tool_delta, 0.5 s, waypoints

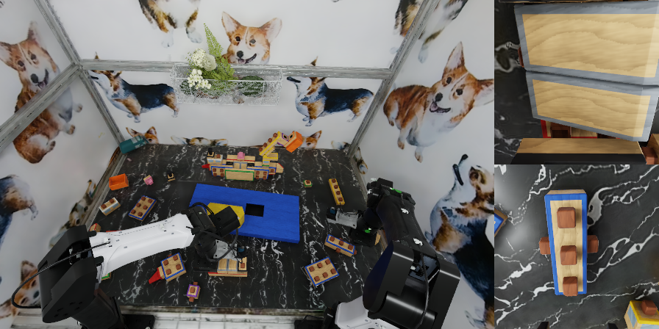R 373 704 294, 2 100 0, 49 -1 87, 34. L -101 731 235, 1 100 1, -3 1 -100, 64. Camera 803, 2 76 65, 100 -2 0

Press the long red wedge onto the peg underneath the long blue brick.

R495495501501502496499 L497503505499499499459
